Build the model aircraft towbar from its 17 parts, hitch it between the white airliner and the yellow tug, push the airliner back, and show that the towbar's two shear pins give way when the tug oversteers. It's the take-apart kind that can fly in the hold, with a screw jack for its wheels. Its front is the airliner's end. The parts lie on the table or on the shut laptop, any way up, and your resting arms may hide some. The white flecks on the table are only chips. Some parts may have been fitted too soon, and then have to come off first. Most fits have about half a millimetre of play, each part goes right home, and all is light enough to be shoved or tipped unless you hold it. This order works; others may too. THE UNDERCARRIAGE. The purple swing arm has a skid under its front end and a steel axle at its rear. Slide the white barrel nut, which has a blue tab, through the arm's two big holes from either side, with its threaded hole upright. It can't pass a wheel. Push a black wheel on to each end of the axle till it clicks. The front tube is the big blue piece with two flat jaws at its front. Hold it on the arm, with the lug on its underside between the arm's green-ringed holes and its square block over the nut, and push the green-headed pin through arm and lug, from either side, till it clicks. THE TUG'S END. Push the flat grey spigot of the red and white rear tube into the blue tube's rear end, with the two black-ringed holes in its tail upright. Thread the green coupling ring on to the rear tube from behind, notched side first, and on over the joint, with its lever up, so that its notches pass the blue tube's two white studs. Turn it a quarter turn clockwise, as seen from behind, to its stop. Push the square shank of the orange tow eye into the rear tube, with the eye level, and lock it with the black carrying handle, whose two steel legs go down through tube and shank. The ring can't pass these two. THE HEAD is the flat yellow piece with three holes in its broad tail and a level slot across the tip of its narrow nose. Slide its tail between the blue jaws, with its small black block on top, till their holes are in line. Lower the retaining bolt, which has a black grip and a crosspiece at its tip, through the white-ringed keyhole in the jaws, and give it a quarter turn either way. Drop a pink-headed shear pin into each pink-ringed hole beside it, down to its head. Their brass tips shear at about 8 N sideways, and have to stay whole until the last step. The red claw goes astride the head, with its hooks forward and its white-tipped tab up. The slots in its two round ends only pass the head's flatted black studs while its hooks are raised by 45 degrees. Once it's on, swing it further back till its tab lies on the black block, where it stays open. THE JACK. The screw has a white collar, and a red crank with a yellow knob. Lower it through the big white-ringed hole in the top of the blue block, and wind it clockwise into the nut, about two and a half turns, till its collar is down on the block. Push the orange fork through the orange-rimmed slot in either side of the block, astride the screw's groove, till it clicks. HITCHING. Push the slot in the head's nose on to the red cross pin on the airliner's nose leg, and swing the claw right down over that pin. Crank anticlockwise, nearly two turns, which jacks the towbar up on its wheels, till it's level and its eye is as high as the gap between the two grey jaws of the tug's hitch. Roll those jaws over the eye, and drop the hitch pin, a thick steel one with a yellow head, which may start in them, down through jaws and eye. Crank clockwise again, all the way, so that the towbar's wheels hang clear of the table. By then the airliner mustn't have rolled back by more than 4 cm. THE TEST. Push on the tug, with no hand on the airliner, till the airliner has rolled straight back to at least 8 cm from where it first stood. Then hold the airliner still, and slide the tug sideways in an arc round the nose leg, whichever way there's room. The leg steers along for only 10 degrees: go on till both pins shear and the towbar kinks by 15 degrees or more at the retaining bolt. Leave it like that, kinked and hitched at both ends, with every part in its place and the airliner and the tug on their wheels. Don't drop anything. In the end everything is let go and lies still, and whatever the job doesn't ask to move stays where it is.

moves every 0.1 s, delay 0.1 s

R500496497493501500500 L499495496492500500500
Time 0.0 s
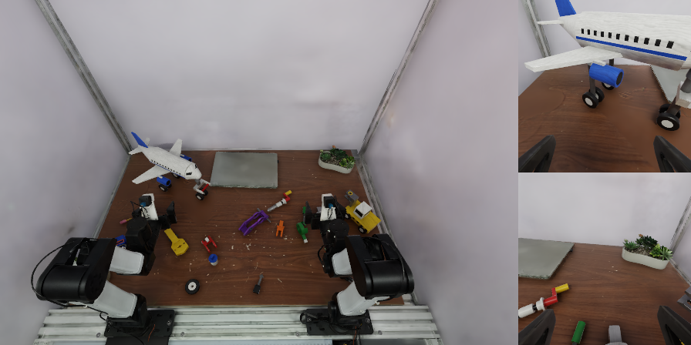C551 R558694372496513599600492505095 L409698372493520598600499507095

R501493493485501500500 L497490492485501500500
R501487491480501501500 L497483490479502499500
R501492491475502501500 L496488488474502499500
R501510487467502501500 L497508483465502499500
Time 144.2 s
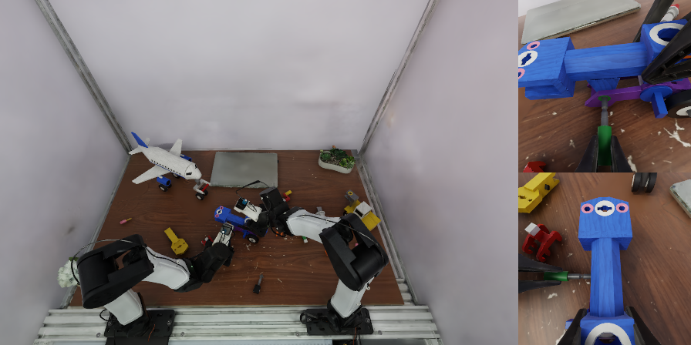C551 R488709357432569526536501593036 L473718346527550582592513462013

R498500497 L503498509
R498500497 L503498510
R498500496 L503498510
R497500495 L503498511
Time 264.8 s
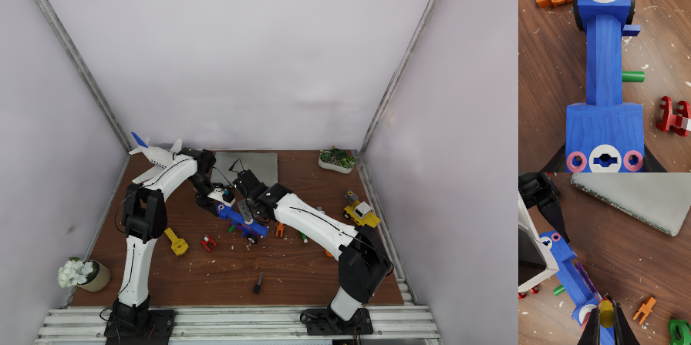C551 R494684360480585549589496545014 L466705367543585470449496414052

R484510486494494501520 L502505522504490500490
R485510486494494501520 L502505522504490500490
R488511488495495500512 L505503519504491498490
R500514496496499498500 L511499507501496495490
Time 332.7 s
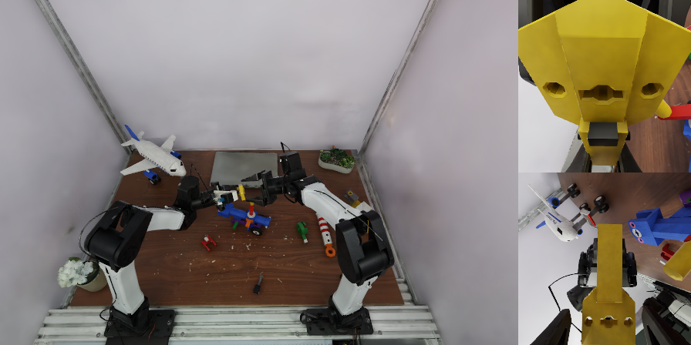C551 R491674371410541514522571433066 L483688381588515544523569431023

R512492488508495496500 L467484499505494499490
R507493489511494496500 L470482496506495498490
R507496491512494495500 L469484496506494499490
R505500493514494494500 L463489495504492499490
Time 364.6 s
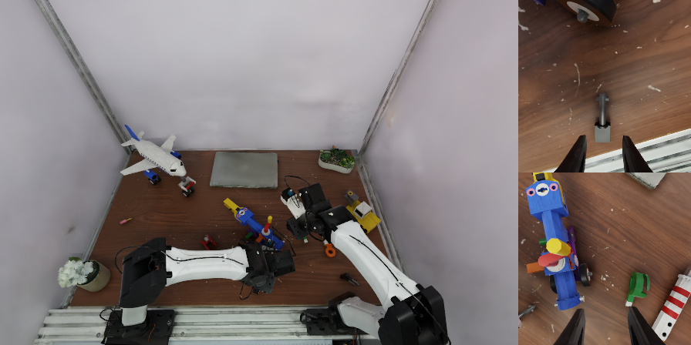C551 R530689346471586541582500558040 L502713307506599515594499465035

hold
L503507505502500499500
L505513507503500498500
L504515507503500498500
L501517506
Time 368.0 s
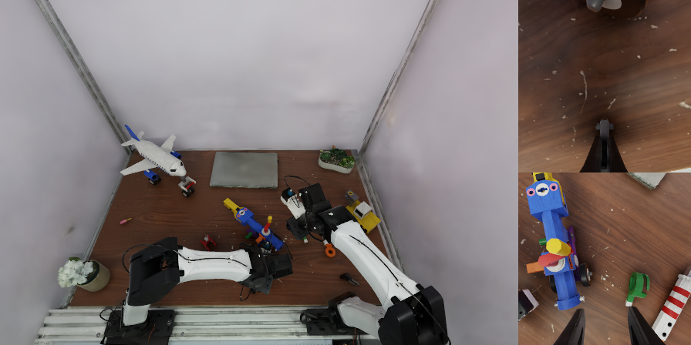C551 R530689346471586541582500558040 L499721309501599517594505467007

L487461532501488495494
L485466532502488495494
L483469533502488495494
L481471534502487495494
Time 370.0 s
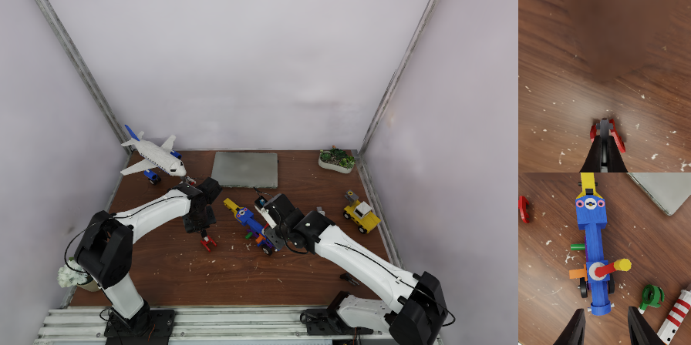C551 R511683338476584548572482567040 L447709353491598515591502542007

R481478489510501497500 L487507506504493497494
R473474484511499497500 L484515504502492497494
R481477490510500499500 L488508508503493497494
R485478492509501500500 L497500510505495496494
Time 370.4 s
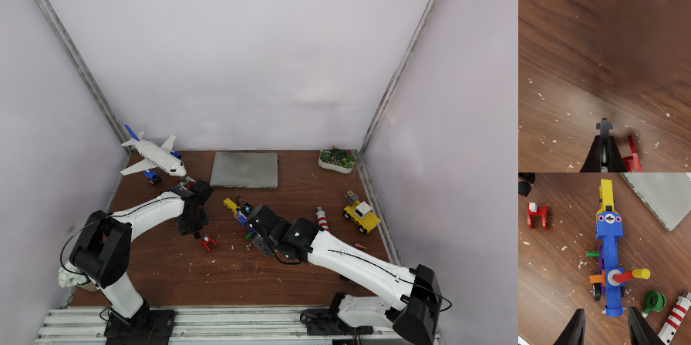C551 R503679333475581553568476569040 L441714352489599513588504547007

R486479490509501501500 L504495510505498496494
R488480492508501501500 L505494507504499497494
R486480492508500502500 L505493506503499497494
R488481495507501502500 L504493505503499497494
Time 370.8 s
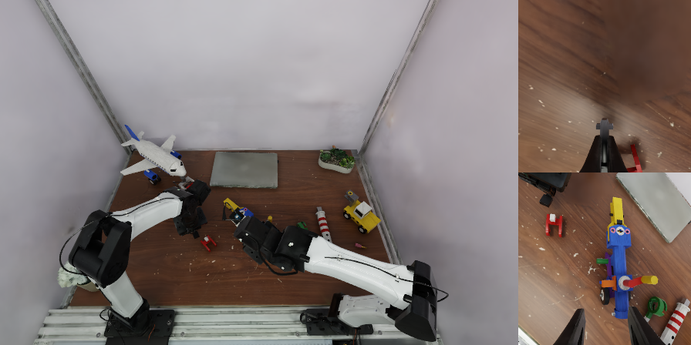C551 R498675329473578557566472570040 L440715353490598515588502548007

R486481493507500502500 L504493505503499497494
R490482495506501502500 L504493505503499497494
R492489499505501501500 L504494504502499498494
R494494502504501501500 L503494503502499498494
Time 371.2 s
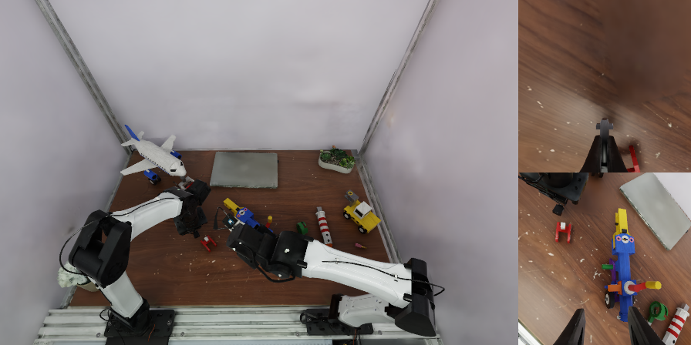C551 R493673326470575559564470570040 L440715354490598515587501548007

R493496503504501501500 L503494503
R491496503504500501500 L503495503
R490498503504500501500 L502496502
R490499503504499501500 L502498502
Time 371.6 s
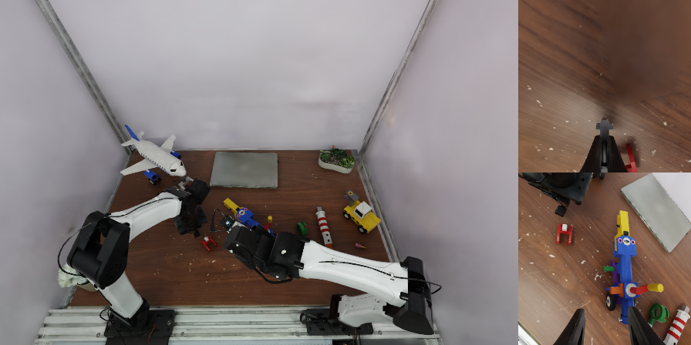C551 R492674326470575560564469571040 L441714354491598517587499549007

R491499502504499501500
R494498502503499501500
R497498502503500500500
R499498502
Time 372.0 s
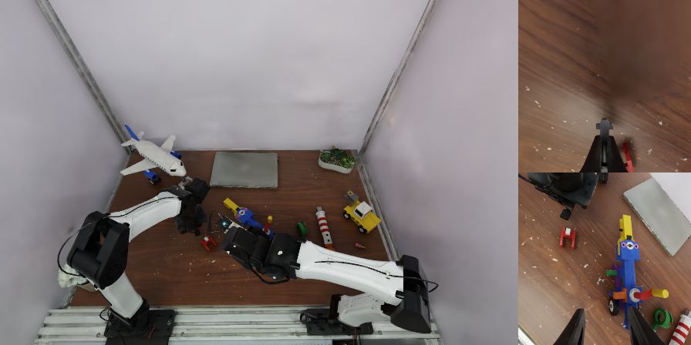C551 R490674326468574560564470571040 L441713355492598517587499549007

R499499502
R499499502
R500499502
hold
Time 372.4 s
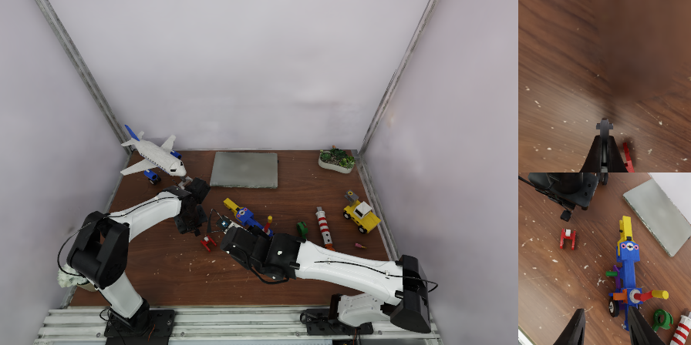C551 R489674326468573561564469571040 L441713355492598517587499549007

hold
hold
hold
hold
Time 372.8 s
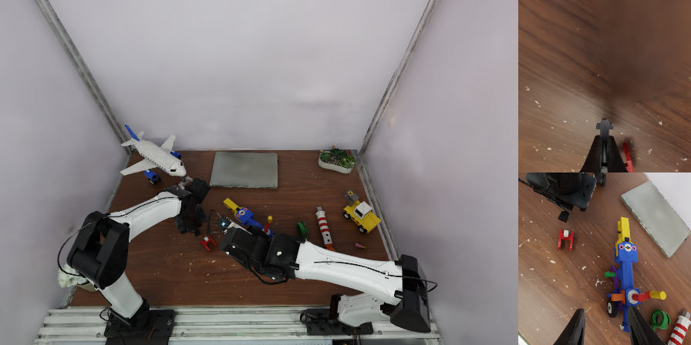C551 R489674326469572562564468570040 L441713355492598517587499549007

hold
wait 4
L507496494496499496494
L515491490493499491494
L522486486491498488494
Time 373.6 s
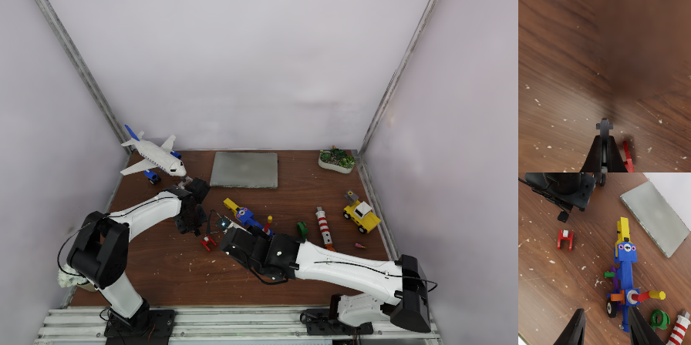C551 R489674327469572562564467570040 L442712354493598516587498549007

L525485483489498486494
L531481481488498482494
L538477480487498479494
L542476479486497477494
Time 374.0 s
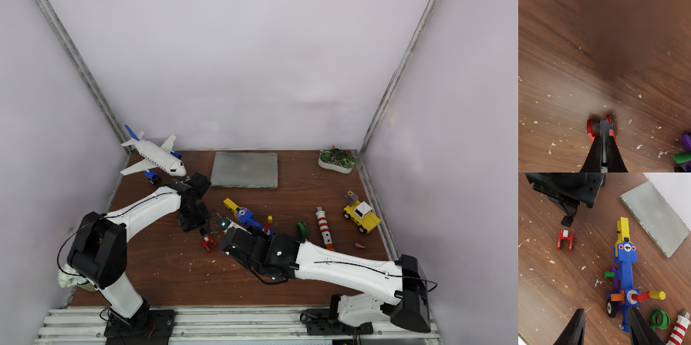C551 R489674327469572562564467570040 L449707352507599508585490552007

L544476479486497476494
L544478477484497476494
L543479476483498476494
L543477476482498476494
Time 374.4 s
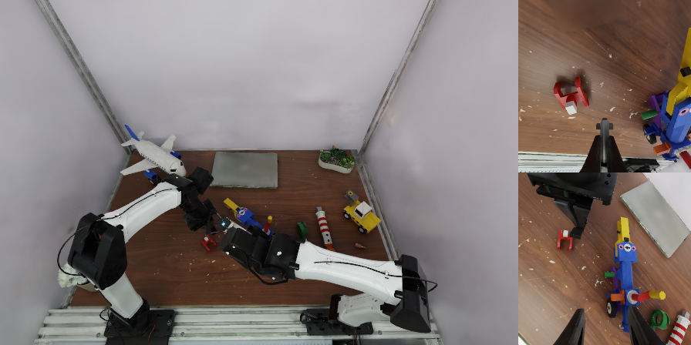C551 R489674327469572562564467570040 L463698347532595496579476556007

L542476476481498477494
L541475477480498477494
L540475478479499477494
L535480480480499479494
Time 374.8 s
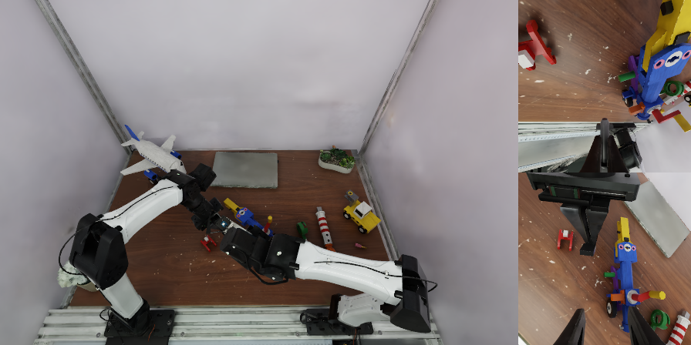C551 R489674327469572562564467570040 L474690342552584484572467562007

L529485482482500482494
L524488485485500485494
L520491488488500487494
L516493492490500490494
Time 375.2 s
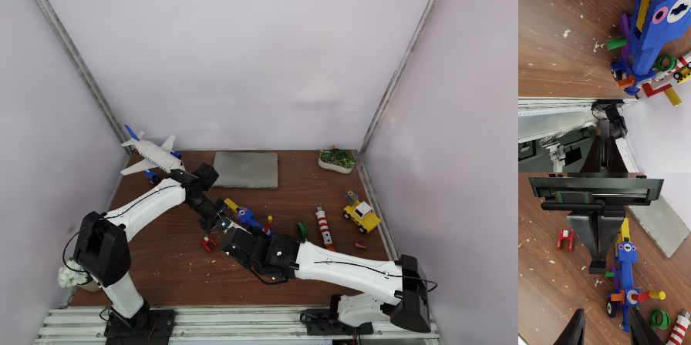C551 R489674327469572562564467570040 L480686339562574475567466566007

L514496493491500491494
L513499493491501492494
L514501492491501492494
L514502491491501492494
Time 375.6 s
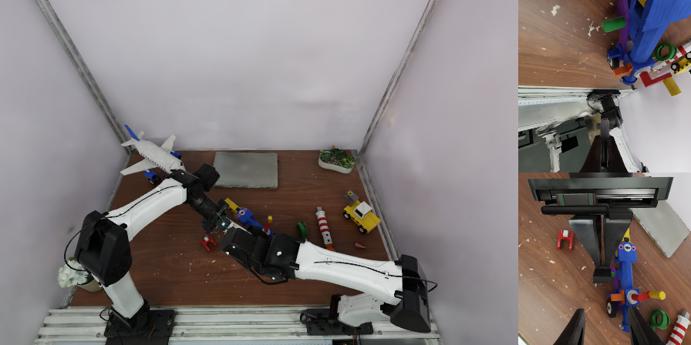C551 R489674327469572562564467570040 L483684337567568471564466568007

L513502491491501493494
L509503493492501494494
L507505494493501496494
L505505495494500497494
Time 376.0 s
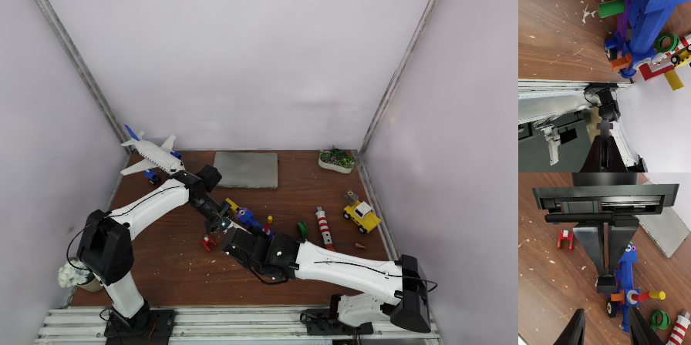C551 R489674327469572562564467570040 L485683336570564468563466569007

L504505496495500497494
L504505496495500498494
L503505495496501498494
L503505496496501498494
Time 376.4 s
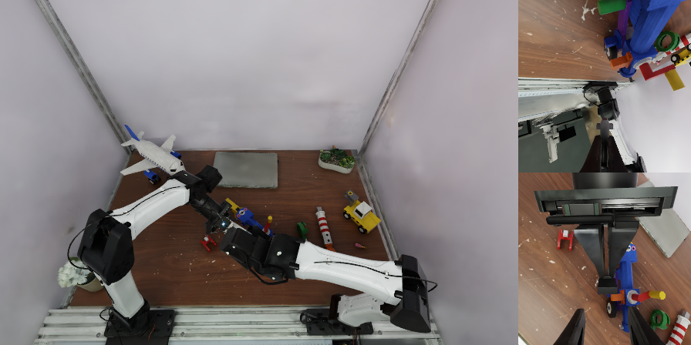C551 R489674327469572562564467570040 L486684336571563467563466570007

L502504497497501499494
L501502499
hold
hold
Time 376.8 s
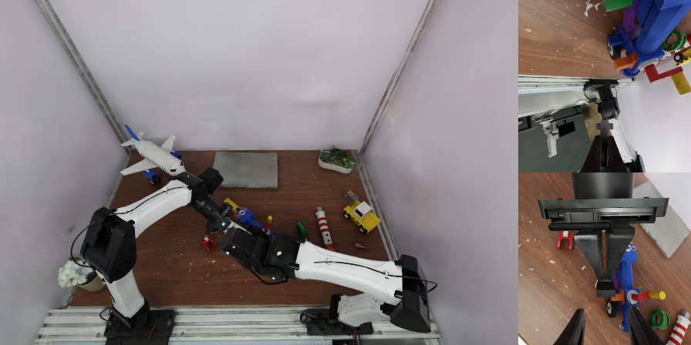C551 R489674327469572562564467570040 L486685335571561465563468571007

hold
R496504505499500500500
R494508509498500499500
R493509511
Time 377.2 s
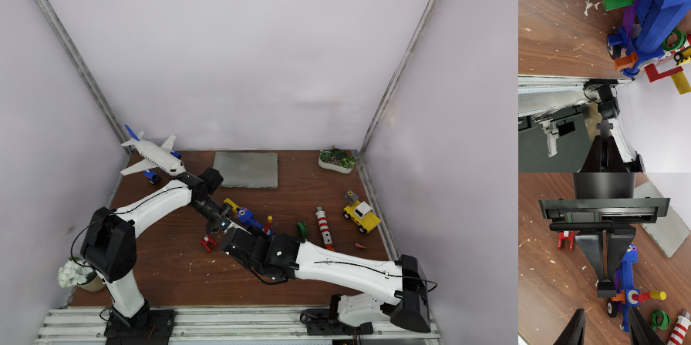C551 R489674326469573561563468570040 L486685335571561465563468571007

R492509512
R493506511499501500500
R493505511
R494505511
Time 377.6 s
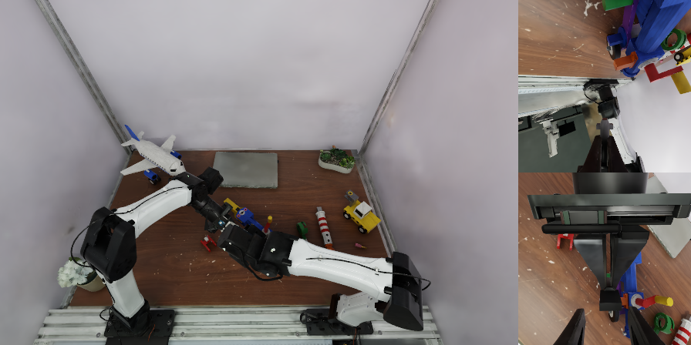C551 R487678329470575560563468571040 L486685335571561465563468571007

R495504511499501500500
R496505510
R497505509
R497502507
